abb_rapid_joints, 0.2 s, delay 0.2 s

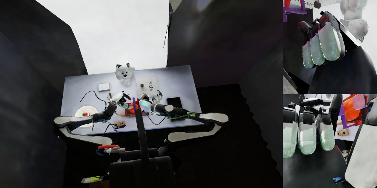R joints -21 -34 18 -90 -2 -47, 360 -88 223, 54 -11 -83, -16 -99 2, 46, tips 30 102 70, 34 32 78, 15 70 -3, 30 67 -19, 44 66 -31. L joints 30 -48 29 -74 -43 81, 357 50 165, -4 -77 -64, 99 5 -12, 53, tips 6 -113 87, 5 -35 91, 16 -80 19, 36 -79 13, 54 -79 7. Camera -182 -5 1281, 48 -3 -88, -9 -100 -1
T_ROB_R: MoveAbsJ [-21.2,-33.9,18.2,-90.5,-1.9,-47.5], vmax, fine, tool0;
T_ROB_R: g_MoveTo 46.3;
T_ROB_R: Set_thumb [29.6,101.8,69.6];
T_ROB_R: Set_index [34.1,32.5,78.2];
T_ROB_R: Set_middle [14.7,69.7,-3.3];
T_ROB_R: Set_ring [29.8,66.9,-18.7];
T_ROB_R: Set_little [44.0,66.2,-31.4];
T_ROB_L: MoveAbsJ [30.1,-48.5,28.9,-73.5,-42.9,81.5], vmax, fine, tool0;
T_ROB_L: g_MoveTo 52.9;
T_ROB_L: Set_thumb [6.1,-112.8,87.0];
T_ROB_L: Set_index [4.8,-35.1,90.9];
T_ROB_L: Set_middle [16.0,-79.5,19.4];
T_ROB_L: Set_ring [36.0,-78.9,13.2];
T_ROB_L: Set_little [54.0,-79.5,7.3];

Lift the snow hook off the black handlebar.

T_ROB_R: MoveAbsJ [-48.1,-54.9,18.7,-139.5,-26.9,-40.1], vmax, fine, tool0;
T_ROB_R: g_MoveTo 40.0;
T_ROB_R: Set_thumb [29.8,100.3,69.4];
T_ROB_R: Set_index [34.3,33.8,77.9];
T_ROB_L: MoveAbsJ [29.7,-48.9,28.7,-74.3,-43.9,82.3], vmax, fine, tool0;
T_ROB_L: g_MoveTo 49.2;
T_ROB_L: Set_thumb [6.0,-113.0,87.0];
T_ROB_L: Set_index [4.7,-34.9,90.9];
